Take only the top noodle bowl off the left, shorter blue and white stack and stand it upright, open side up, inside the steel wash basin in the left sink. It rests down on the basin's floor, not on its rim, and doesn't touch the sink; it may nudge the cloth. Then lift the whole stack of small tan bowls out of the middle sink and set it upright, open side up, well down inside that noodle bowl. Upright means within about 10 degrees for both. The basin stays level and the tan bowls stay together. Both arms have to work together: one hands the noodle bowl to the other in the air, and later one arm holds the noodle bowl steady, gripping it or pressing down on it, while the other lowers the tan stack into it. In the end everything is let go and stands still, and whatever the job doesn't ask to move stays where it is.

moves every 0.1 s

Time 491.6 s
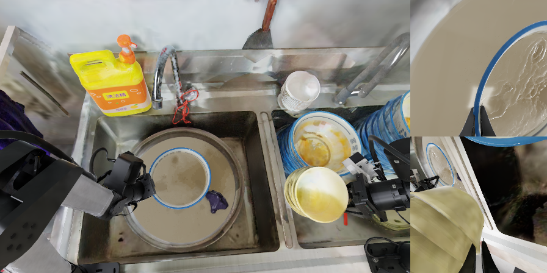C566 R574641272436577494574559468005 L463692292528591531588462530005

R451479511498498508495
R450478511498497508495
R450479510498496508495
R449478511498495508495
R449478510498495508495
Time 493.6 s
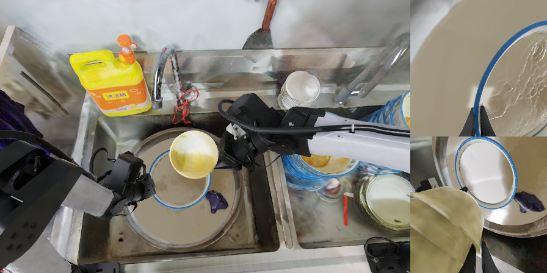C566 R508650296441580484580554473005 L463692292528591531588462530005

R457499501497497504495
R463497499497497505495
R474500495497497505495
R484499493497497506495
R487499492497497507495
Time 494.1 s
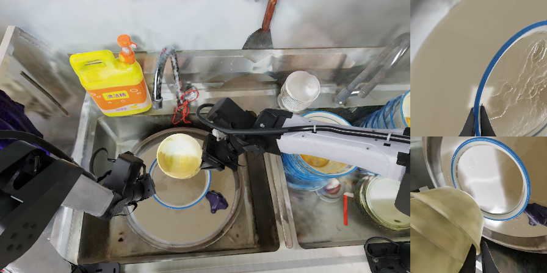C566 R501658298444581483582551473005 L463692292528591531588462530005

R487497492498497508495
R491497490497497506495
R496501487496497504495
R498504486495497503495
R498504486495497503495
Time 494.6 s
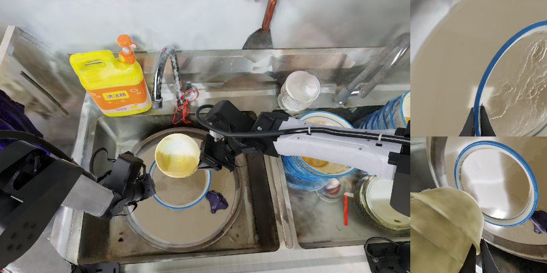C566 R499661299442580485580554474005 L463692292528591531588462530005

R497503486495497504495
R497501486496497504495
R497500486496497504495
R496498487496497504495
R495495487496497504495
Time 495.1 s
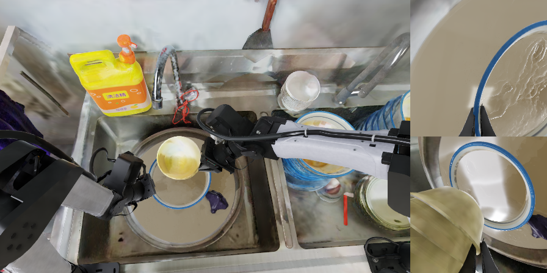C566 R500664298442580485580554474005 L463692292528591531588462530005

R495493487495496504495
R496493487495496504495
R495492487496496504495
R495491487496496504495
R495491487496496504495
R495491487496496504495
R495490487496496504495
R495491487496496504495
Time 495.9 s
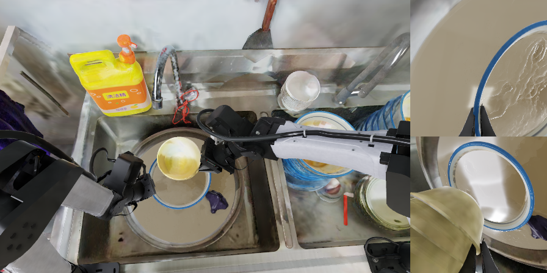C566 R500665298442580485580553474005 L463692292528591531588462530005

R495491488496497504495
R495491489496497504495
R496491489496497504495
R496491489496497504495
R495498488496497503495
R494505486495497501495
R493518484495497499495
R491527483495497497495
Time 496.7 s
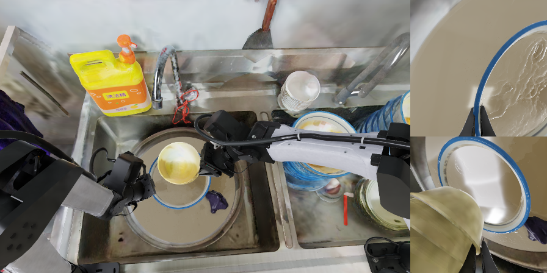C566 R500671296445582482583550474005 L463692292528591531588462530005

R488529485496498496495
R485524489497499497495
R484516494
R485512497499500503495
R487510499499500504495
